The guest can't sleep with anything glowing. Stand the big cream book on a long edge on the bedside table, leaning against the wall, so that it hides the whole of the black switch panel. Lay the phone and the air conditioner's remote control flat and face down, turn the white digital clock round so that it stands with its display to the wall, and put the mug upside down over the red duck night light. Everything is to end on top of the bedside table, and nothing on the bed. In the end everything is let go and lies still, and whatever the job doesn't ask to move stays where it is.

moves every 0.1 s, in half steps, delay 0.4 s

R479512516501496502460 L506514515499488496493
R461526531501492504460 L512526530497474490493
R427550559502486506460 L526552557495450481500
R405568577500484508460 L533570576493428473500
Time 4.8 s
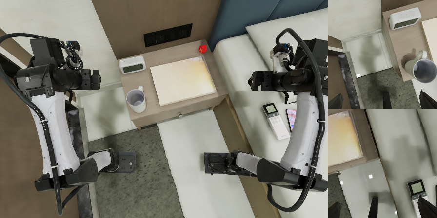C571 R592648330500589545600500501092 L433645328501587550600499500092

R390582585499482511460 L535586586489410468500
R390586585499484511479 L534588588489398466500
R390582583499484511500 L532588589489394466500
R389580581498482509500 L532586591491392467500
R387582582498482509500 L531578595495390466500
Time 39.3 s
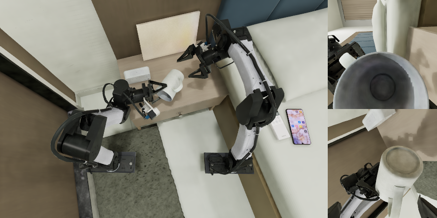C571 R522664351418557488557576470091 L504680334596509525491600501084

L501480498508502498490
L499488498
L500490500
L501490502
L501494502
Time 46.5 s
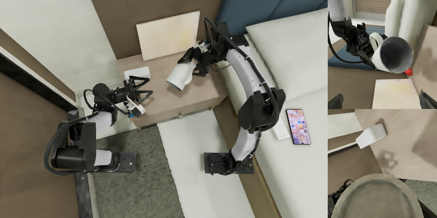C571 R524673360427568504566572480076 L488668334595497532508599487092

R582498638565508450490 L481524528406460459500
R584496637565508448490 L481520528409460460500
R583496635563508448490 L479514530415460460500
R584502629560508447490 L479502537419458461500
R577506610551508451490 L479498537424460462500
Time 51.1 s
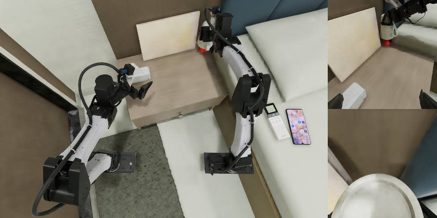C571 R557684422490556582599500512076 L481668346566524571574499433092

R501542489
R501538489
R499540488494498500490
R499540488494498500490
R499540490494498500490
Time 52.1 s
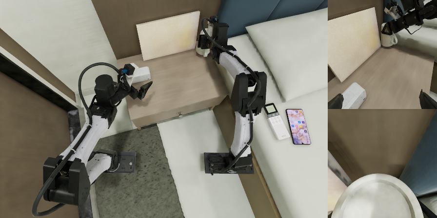C571 R557696421490557582599501512076 L481668346566524571574499433092

R499518490
R499518490
R500516492
R498510494
R499508496
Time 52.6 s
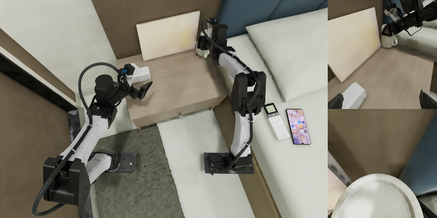C571 R557697421490557581599501512076 L481668346566524571574499433092

R499508496
R501508496
R501508496
R501506496
R501506496
R501506496
R501506496
R501506496
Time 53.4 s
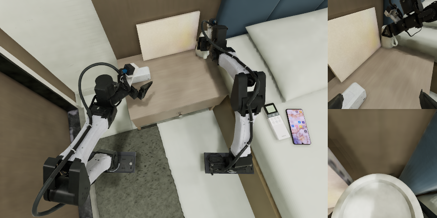C571 R557699421489558581599501512076 L481668346566524571574499433092

R501506496
R501506498
R501506498
R501506498
R501504498
R499504498
R501504498
R499504498
R499504498498502501517
R499504498498502501517
R499504498498502501515
R498486509506502500500
R499484511506502500500
R501484510506502500500
R502480499
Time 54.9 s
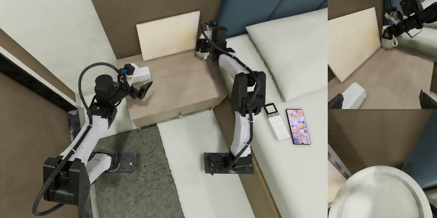C571 R557701419489561579599501513091 L481668346566524571574499433092

R504474491
R506456467
R509434450
R512410437
R516404429504500501500
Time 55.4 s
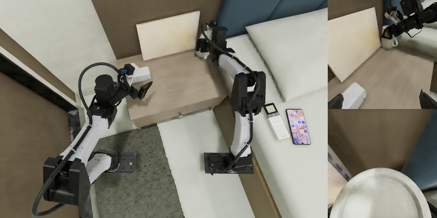C571 R557701419489560579599501513091 L481668346566524571574499433092

R541428406493498498489
R566454389482496496489
R593472376476494494494
R601474374476492494500
R596474371476488494500
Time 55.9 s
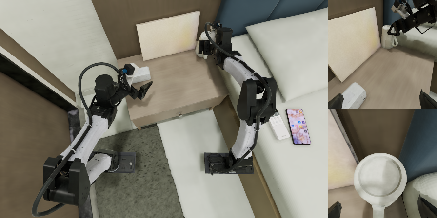C571 R560689405489561578599501513086 L481668346566524571574499433092

R588474371478486494500
R586476372478484494500
R586480372478482494500
R586482372476482494500
R586482372476480494500
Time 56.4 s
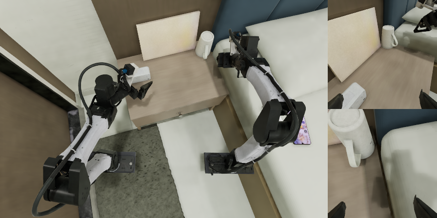C571 R579686380492577564599501511081 L481668346566524571574499433092

R586482374478480494500
R588478379480478493500
R589472383483476490500
R592466389485476490500
R592464393487476489500
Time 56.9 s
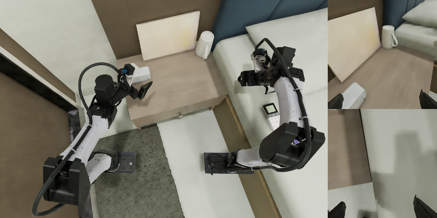C571 R602684347492591541599503514081 L481668346566524571574499433092

R593470397486476487500
R567498433491478488500
R545528465495480489500
R518538489497484495500
R504544491494490500500
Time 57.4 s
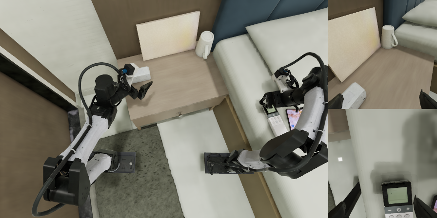C571 R618682322490597523598506517081 L481668346566524571574499433092

R500532492494494502500
R500522492494496502500
R500514494496496501500
R500512494
R498512494
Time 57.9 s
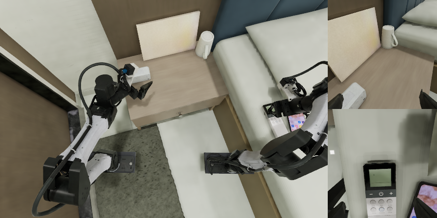C571 R625685316494598521597500525081 L481668346566524571574499433092

R498512494
R501510496
R501506498
R501504498
R502504499
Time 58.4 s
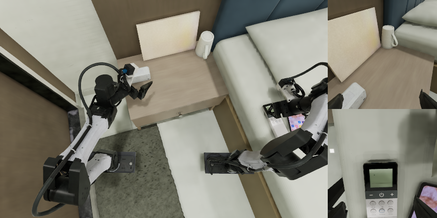C571 R625686315494598520597501526081 L481668346566524571574499433092

hold
hold
hold
hold
R500506500
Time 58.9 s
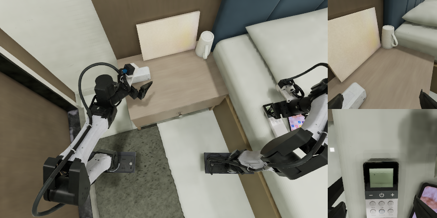C571 R625687315493598520596501527081 L481668346566524571574499433092

R502512499498502501500
R502520499
R502524499498504501500
R499528498
R499528498
R499520498
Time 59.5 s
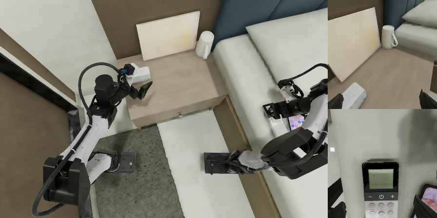C571 R626688315493598519596501527081 L481668346566524571574499433092

R498518499
R498516501
R498518499
R498518499
R498512501
